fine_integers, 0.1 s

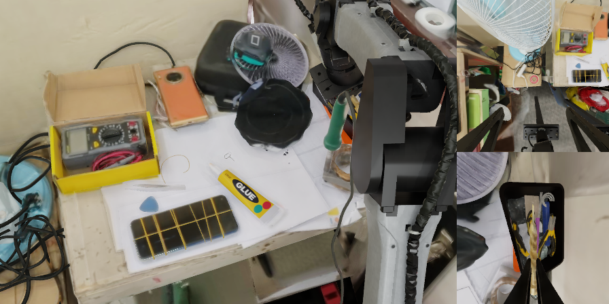R 464 -392 87, 20 -41 -89, -2 -91 42, 9. L 278 250 289, 44 0 -90, 2 -100 1, 93. Camera -40 1 688, 58 -19 -79, -30 -95 1
46412,-39193,8726,26983,323,2716,928,27825,25035,28889,30538,303,7124,9320

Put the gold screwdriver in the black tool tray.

46474,-40703,7624,26691,547,2552,0,27827,25028,28894,30533,301,7128,9320
